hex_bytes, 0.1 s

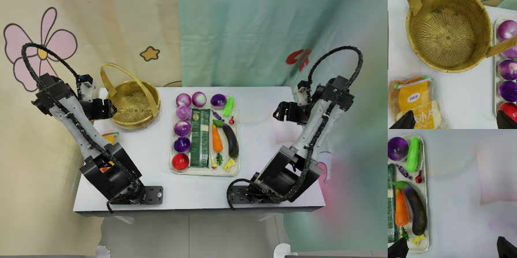R 354 672 431, -16 89 42, 97 21 -8, 93. L -304 657 435, 22 84 50, 97 -25 0, 84. Camera 902, 2 87 49, 100 -2 0

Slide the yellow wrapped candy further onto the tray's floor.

81280F7F9809814804000800800800800800800192
